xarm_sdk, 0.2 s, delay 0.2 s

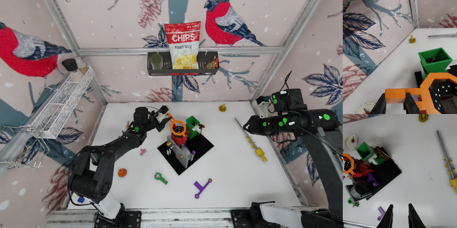R 290 -261 305, 50 21 -84, -1 -97 -25, 22. L 449 79 193, 63 -73 -28, -77 -57 -27, 26. Camera -51 62 798, 65 0 -76, -1 -100 -1
right.set_servo_cartesian([289.8, -260.7, 305.2, -163.7, -28.9, -8.7])
right.set_gripper_position(213)
left.set_servo_cartesian([449.2, 79.5, 193.1, -135.2, -67.1, -96.1])
left.set_gripper_position(246)

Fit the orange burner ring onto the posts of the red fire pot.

right.set_servo_cartesian([289.8, -260.6, 305.2, -163.7, -28.9, -8.7])
right.set_gripper_position(216)
left.set_servo_cartesian([439.9, 74.7, 186.4, -135.1, -67.0, -95.9])
left.set_gripper_position(0)
